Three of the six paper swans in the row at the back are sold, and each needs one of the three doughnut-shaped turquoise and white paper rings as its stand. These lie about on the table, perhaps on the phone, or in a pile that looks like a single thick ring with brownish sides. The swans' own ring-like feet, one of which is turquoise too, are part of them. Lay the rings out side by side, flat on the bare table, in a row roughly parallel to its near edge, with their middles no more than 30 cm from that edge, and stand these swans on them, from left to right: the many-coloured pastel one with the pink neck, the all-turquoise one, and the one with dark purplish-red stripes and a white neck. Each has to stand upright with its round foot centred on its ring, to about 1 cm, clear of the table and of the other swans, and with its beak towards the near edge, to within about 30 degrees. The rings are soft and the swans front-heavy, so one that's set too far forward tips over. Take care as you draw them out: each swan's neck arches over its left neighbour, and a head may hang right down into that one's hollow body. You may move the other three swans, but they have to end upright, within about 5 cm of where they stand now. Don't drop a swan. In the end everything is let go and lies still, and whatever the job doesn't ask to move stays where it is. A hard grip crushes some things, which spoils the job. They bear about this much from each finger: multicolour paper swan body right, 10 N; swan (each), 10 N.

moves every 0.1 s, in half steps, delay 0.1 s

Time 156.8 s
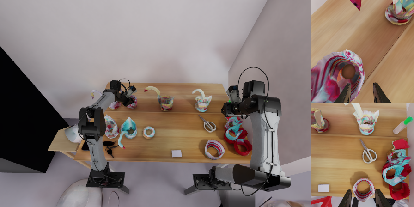C551 R591639355499586551600500502036 L453688413547576545563506423035

L502510502
L504520504498500502500
L508532504
L512540507
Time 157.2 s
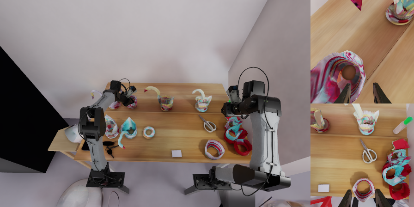C551 R591639355499586551600500502036 L453690413547576545563506423035

L514538509
L516542507
L516542505
L518542503
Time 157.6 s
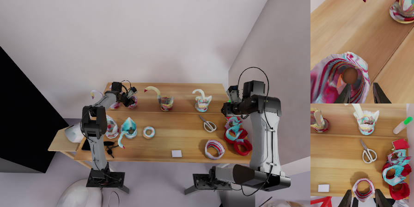C551 R591639355499586551600500502036 L454694416548575546563507422035

L516534503
L514524505498496502500
L510512504
L508504500
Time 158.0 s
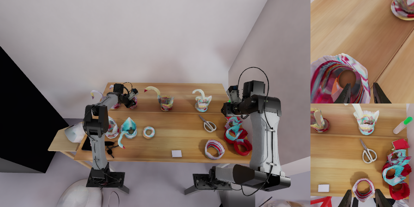C551 R591639355499586551600500502036 L455699417548576545562507422035

L508506496
L508506496
L508506496
L506506496
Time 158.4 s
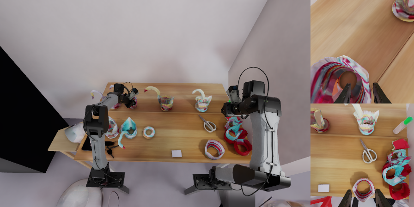C551 R591639355499586551600500502036 L456699418547575545563507423035

L502506494
L498506496
L498506496
L498506494
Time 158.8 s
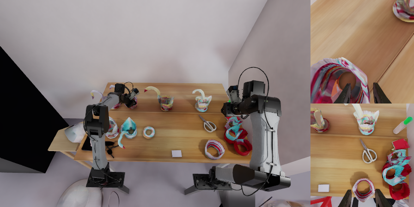C551 R591639355499586551600500502036 L456699418546576546564507423035

L500504494
L500504494
L500502496
hold
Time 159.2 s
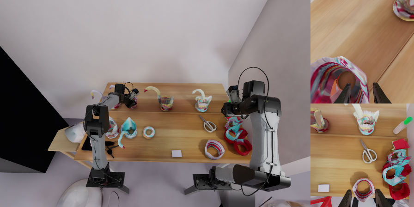C551 R591639355499586551600500502036 L456700418546576545564507423035

hold
hold
hold
L500498500500502500474
L500498500500502500474
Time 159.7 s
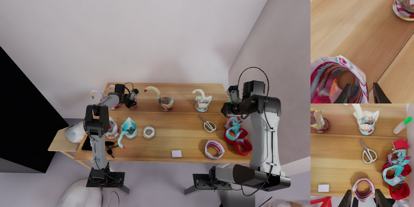C551 R591639355499586551600500502036 L456700417546576545564507423028

L500498500502500500489
hold
hold
hold
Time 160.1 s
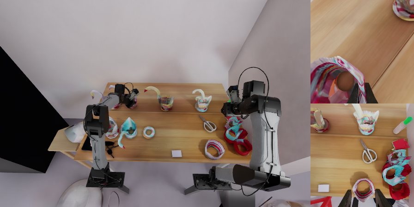C551 R591639355499586551600500502036 L456700418546576545564507423011

hold
hold
hold
hold
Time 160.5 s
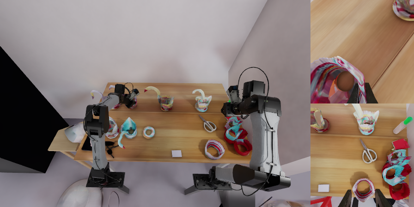C551 R591639355499586551600500502036 L456700418546576545564507423011

L502484504502500500500
L502468508506502498500
L506458506506502498500
L512450505506502498500
